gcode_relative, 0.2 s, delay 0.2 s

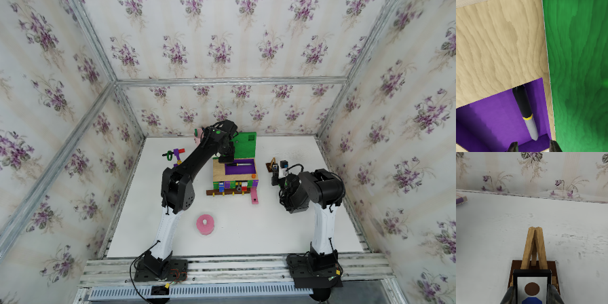R 457 -227 48, 97 16 -21, 16 -99 1, 29. L 450 20 151, 28 -25 -93, 95 -10 31, 26. Camera -118 48 884, 64 -2 -77, -2 -100 0

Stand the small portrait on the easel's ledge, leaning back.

T1 G91 G1 X-0.2 Y0.2 Z-0.7 A-0.2 B0.0 C0.0 S0.0
T2 G91 G1 X0.2 Y-0.7 Z0.3 A0.0 B0.0 C0.0 S26.5
